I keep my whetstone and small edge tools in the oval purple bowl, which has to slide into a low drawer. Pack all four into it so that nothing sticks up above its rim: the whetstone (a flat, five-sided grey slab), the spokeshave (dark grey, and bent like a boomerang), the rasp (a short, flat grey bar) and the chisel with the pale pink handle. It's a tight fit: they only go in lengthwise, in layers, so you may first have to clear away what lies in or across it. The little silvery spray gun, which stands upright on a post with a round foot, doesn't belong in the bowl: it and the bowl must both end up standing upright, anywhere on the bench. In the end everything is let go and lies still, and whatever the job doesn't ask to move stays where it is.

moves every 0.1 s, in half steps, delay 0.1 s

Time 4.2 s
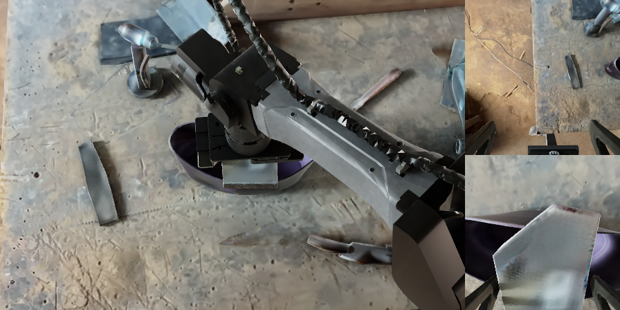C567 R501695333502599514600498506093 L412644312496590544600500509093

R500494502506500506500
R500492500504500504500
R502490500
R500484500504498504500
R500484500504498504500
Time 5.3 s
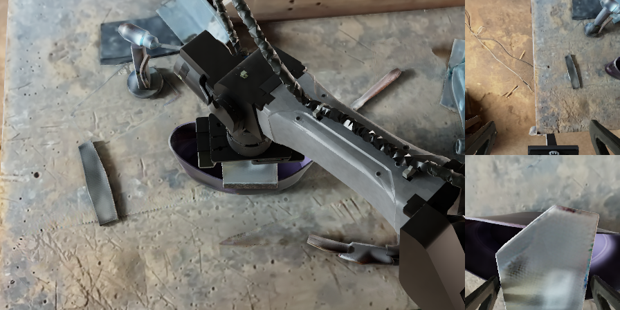C567 R500694334499599516600500506093 L412644312496590544600500509093

R502504500
hold
hold
R500502500500502500460
R500502500500502500460
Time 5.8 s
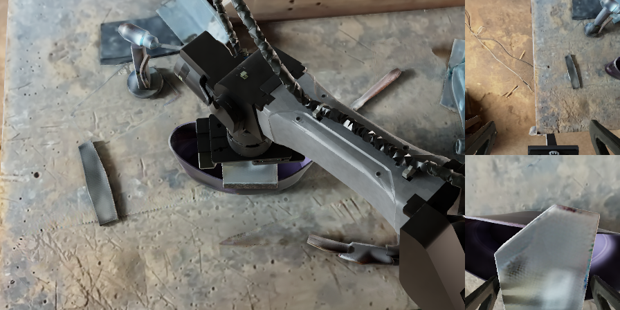C567 R500695333499599516600500507085 L412644312496590544600500509093

R502502500500502500460
R502502500500502500460
R502502500500502500460
R502472500
R502442498
R480416471500474500490
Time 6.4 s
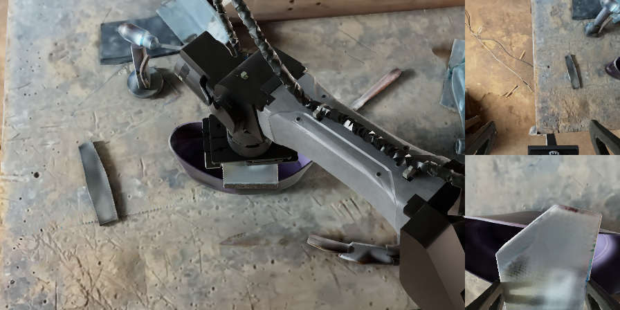C567 R501694333500599515600499507077 L412644312496590544600500509093

R457398449504450502490
R431416422506424504490
R422436401504410506490
R423448395505404508490
R428456400505402510490
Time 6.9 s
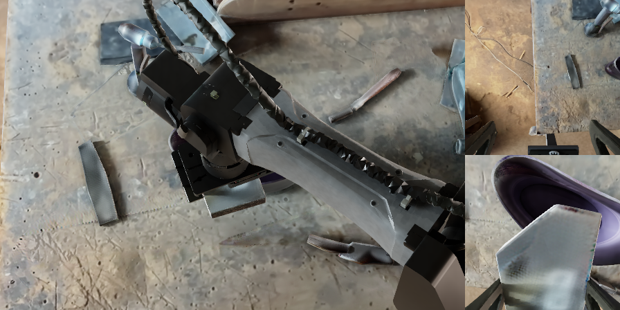C567 R491686320497599512591498541077 L412644312496590544600500509093

R430484406507404510490
R428510410507404512490
R442556438505426512490
R452586467505450516490
R460578497507472518490
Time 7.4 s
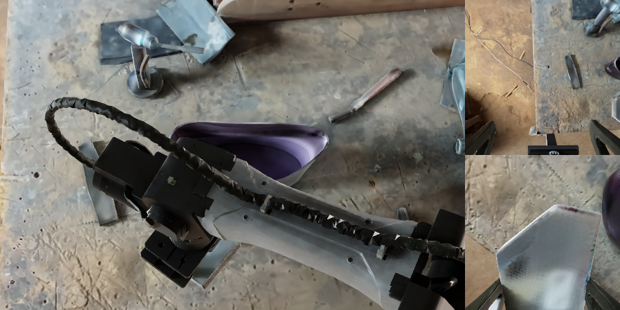C567 R482695299494600504555500583077 L412644312496590544600500509093

R461560517511486519490
R453520523512492523490
R454500525511496521490
R463488520507498516490
R469486516507498512490
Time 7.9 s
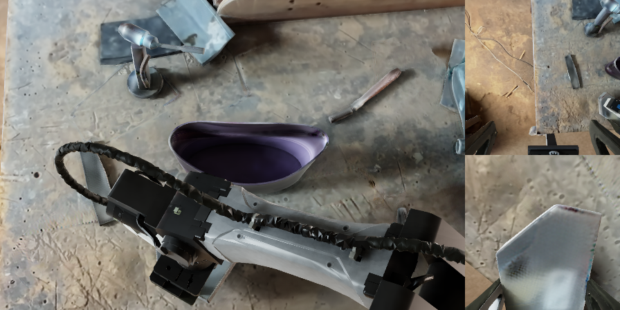C567 R481707298491599505548500587077 L412644312496590544600500509093

R475486514505498510490
R477488512505498510490
R479488511505498508490
R481488509503498508490
R484488507
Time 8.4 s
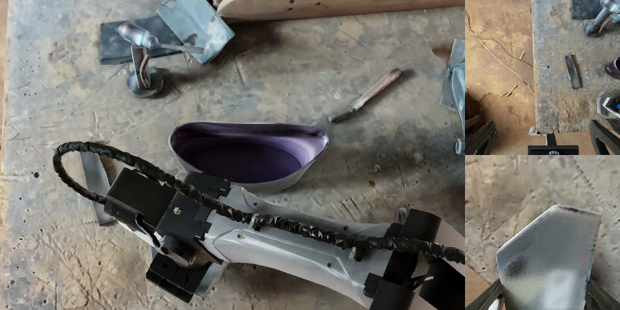C567 R479707299488599506548500588077 L412644312496590544600500509093

R488492505
R494496504
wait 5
R500512502
R500524504
R500524502
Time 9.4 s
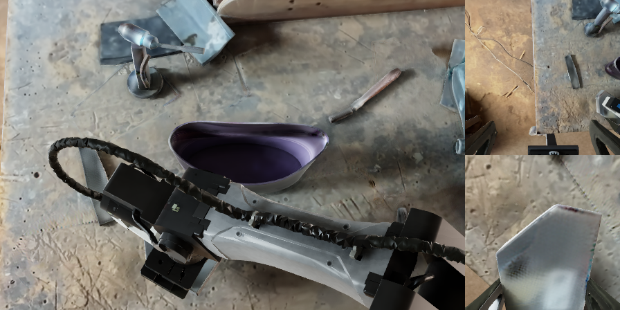C567 R477705300485599507547500588077 L412644312496590544600500509093

R502528502
R506530498
R508534497500500500490
R512538495
R512536495
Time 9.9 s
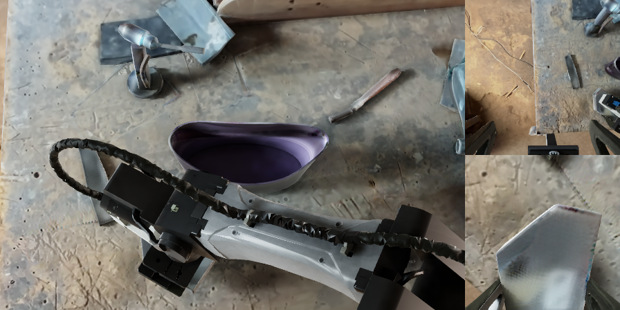C567 R476708302483598508547501588077 L412644312496590544600500509093

R510534495
R508532495
R510528495
R512524495
R512518495
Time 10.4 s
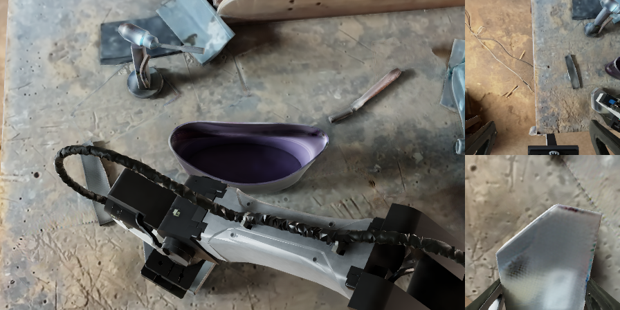C567 R476712302483598509547501588077 L412644312496590544600500509093

R512516493
R514516493
R514516493
R512514493
R508508495
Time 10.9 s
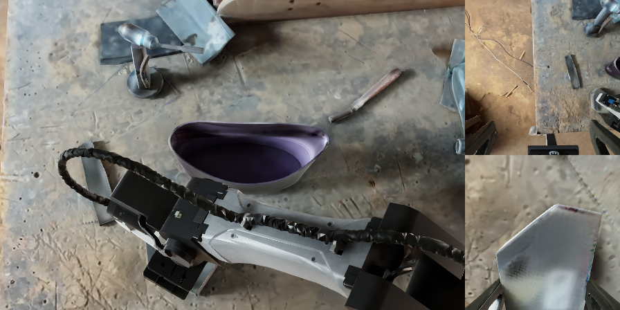C567 R476713302483598508547500588077 L412644312496590544600500509093

hold
hold
hold
R500500500500500500518
R500500500500500500518
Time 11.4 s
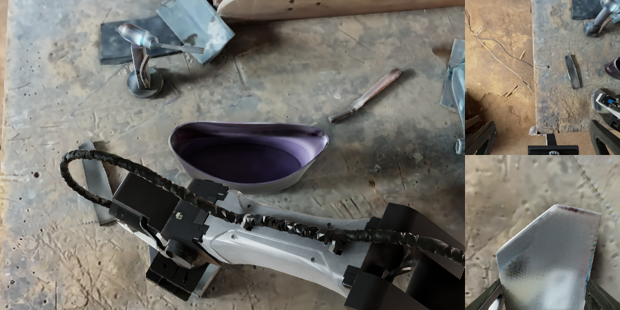C567 R477714301484598508547500588077 L412644312496590544600500509093

R500500498500500500516
R506502496
R510502493
R510502493
R510474493
R510446495
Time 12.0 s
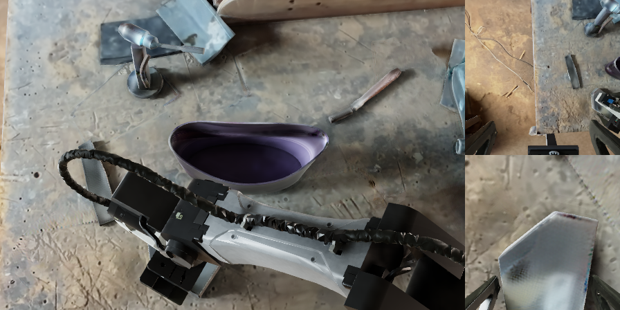C567 R476714302483598509547500588093 L412644312496590544600500509093

R489408513500510502500
R464376530507520510500
R432396558511540517489
R421438577513556519489
R414494590515568515485
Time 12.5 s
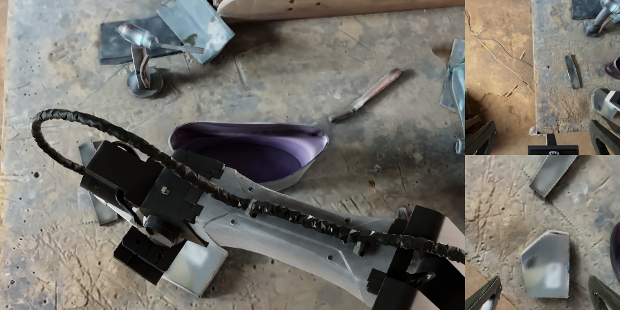C567 R468695307475596514555502584085 L412644312496590544600500509093

R412536598515574509491
R408544602519578509486
R400528605525580512491
R420514591525570514491
R440512568525558512495
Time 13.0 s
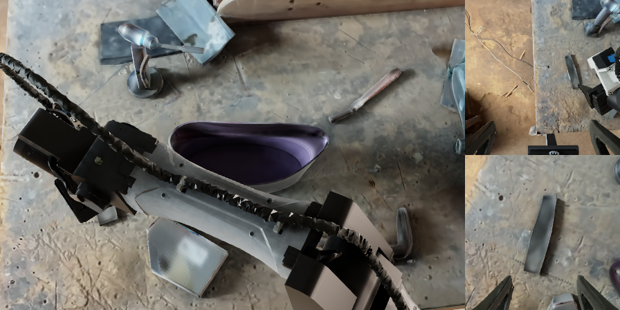C567 R449697324475591532582502558065 L412644312496590544600500509093

R482518533514540503500
R501520514510526497500
R514524501503516492500
R508520501504510494500
R504518500504508494500
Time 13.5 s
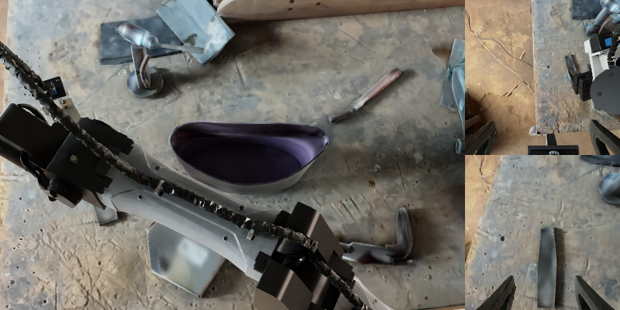C567 R441696333477586545592505538061 L412644312496590544600500509093

R500516500504506496500
R498516500504504496500
R500516498
R500508500
hold
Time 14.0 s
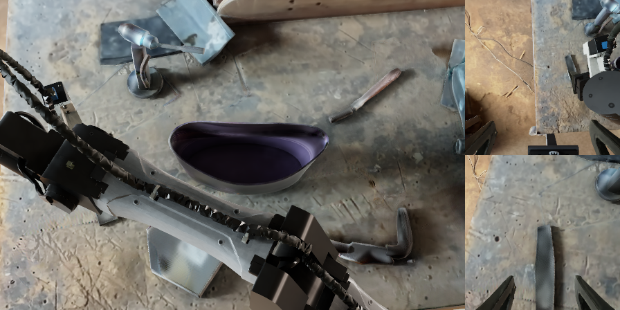C567 R441699333481586547593502536061 L412644312496590544600500509093

R498496502
R498496502
hold
hold
R498524502498500500500
R498546502498500498500
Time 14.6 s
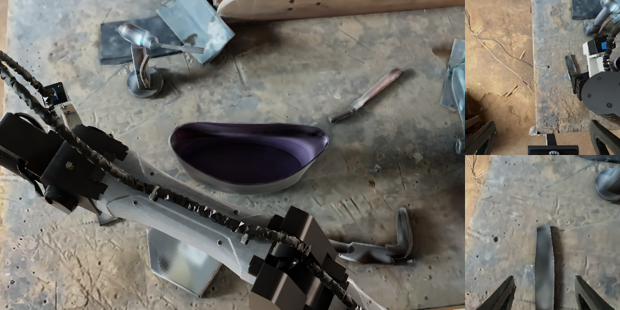C567 R441699333481586548594501535061 L412644312496590544600500509093

R500548502
R498540502
R492524505
R492518506502500506500
R490502507503500508500
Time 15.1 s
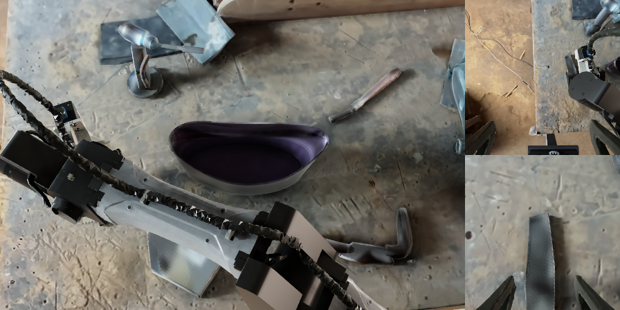C567 R443711332485588546594497535061 L412644312496590544600500509093

R487488509505500510500
R490496507503500508500
R496502504
R498504502
R500506502
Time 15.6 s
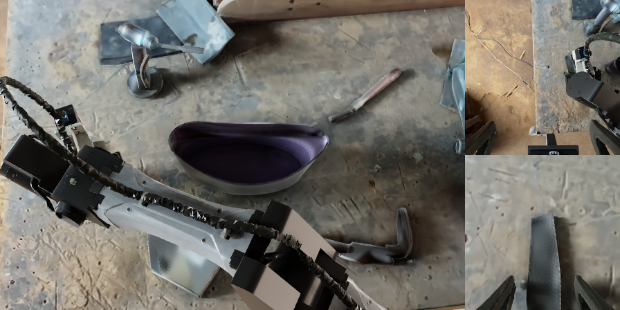C567 R441715333484587546594499535061 L412644312496590544600500509093

R500506502
R504504500
R508504497
R512504495
R512504495
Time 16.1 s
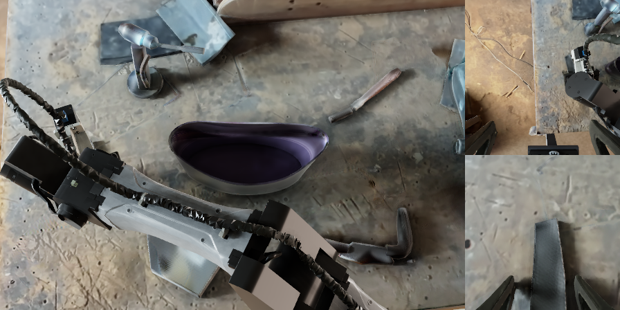C567 R440715334481586548594501535061 L412644312496590544600500509093

R512504495
R512504493
R510504493
R510504493
R508504494
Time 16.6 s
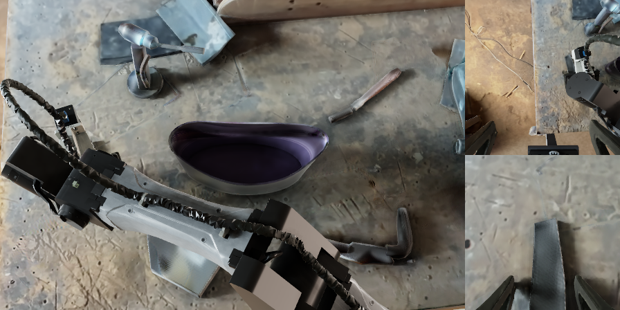C567 R440715334481585548594501535061 L412644312496590544600500509093

R506502494
R504502494
R504502494
R504502496
hold
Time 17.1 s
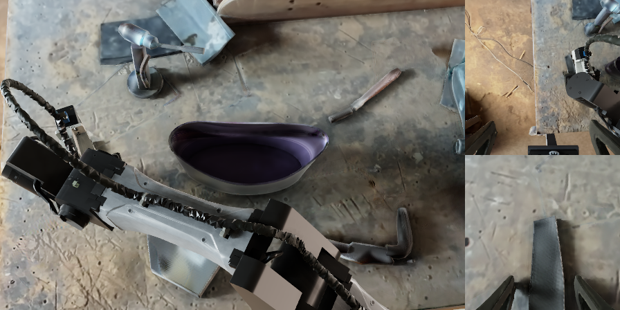C567 R440715333481586548594501535061 L412644312496590544600500509093

hold
hold
hold
R500502500500500500460
R500502500500500500460
R500472502502500500460
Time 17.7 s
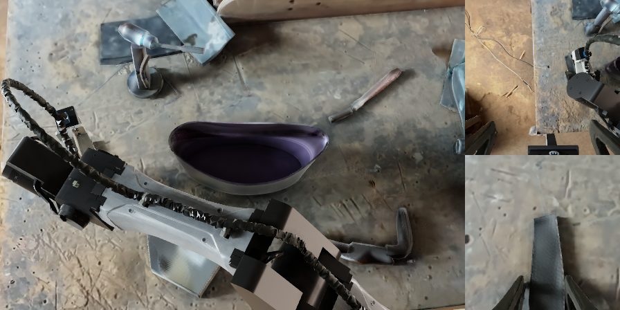C567 R441715333481587546594501535037 L412644312496590544600500509093

R500442502502502500469
R500392504506502506469
R489348511513502517469
R501330516513492519490
R517312517513482517490
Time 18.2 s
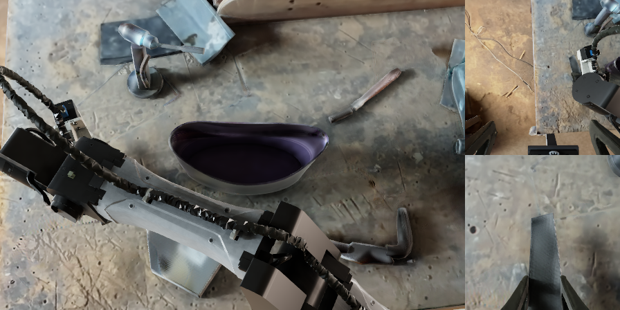C567 R444707331485589544593498536032 L412644312496590544600500509093

R553332519509454511490
R588364528505432508490
R614410533505416508490
R599434542507406518490
R579450539511398521490
